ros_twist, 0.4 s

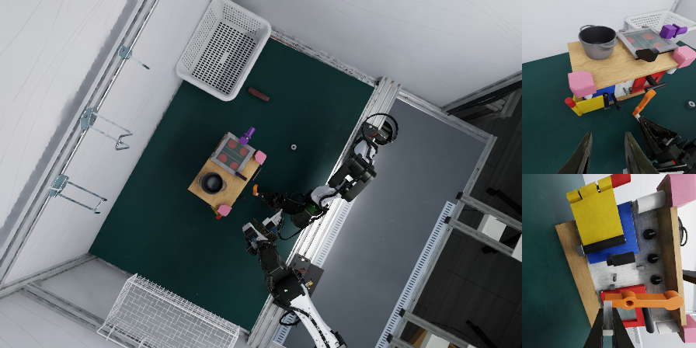R 269 64 90, 99 9 -10, 12 -28 95, 8. L 259 167 224, 77 -39 -50, -45 -89 0, 35. Camera 286 43 1378, 2 -4 -100, -89 -46 0

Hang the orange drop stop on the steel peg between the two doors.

right_twist: {linear: {x: 0.068, y: 0.020, z: -0.071}, angular: {x: -0.08, y: -0.04, z: -0.22}}
right_gripper: {position: 0.000}
left_twist: {linear: {x: 0.000, y: 0.000, z: 0.000}, angular: {x: 0.00, y: 0.00, z: 0.00}}
left_gripper: {position: 0.036}
